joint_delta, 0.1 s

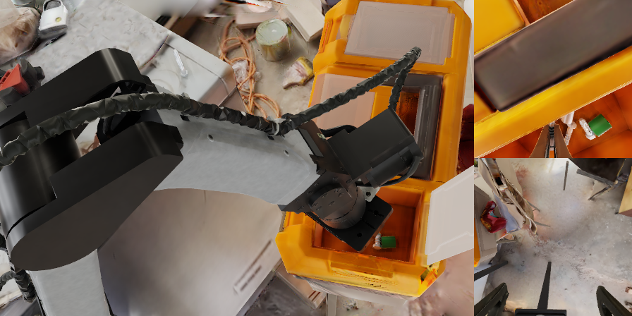R joints -13 77 98 -84 -6 -11, 276 -355 314, 47 -1 -88, -1 -100 0, 93. L joints -40 108 52 -20 -2 -21, 271 92 -26, 21 -13 -97, -33 -94 5, 7. Camera 5 13 713, 35 31 -88, 40 -90 -16

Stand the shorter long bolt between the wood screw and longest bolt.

R500500500500500500501 L499446548389499499493
